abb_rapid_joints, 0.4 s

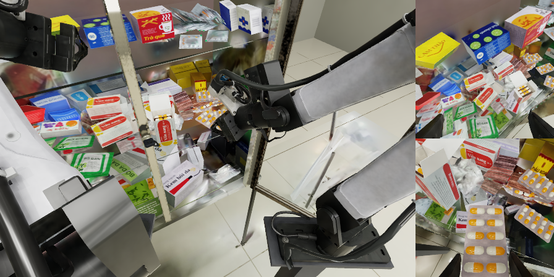R joints 30 79 27 13 -12 -16, 284 -19 84, 55 57 -61, 76 -64 8, 50. L joints 45 37 65 -67 40 38, 187 266 330, 88 -3 -48, -12 -98 -16, 92. Camera -186 2 482, 72 2 -70, 2 -100 0
T_ROB_R: MoveAbsJ [30.5,79.3,26.6,13.1,-12.0,-15.6], vmax, fine, tool0;
T_ROB_R: g_MoveTo 49.9;
T_ROB_L: MoveAbsJ [44.5,37.2,64.7,-66.6,39.6,37.8], vmax, fine, tool0;
T_ROB_L: g_MoveTo 91.8;

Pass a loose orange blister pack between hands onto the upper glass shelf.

T_ROB_R: MoveAbsJ [28.5,67.7,28.2,2.3,-19.5,-26.5], vmax, fine, tool0;
T_ROB_R: g_MoveTo 46.2;
T_ROB_L: MoveAbsJ [46.8,35.9,63.5,-65.4,46.0,50.8], vmax, fine, tool0;
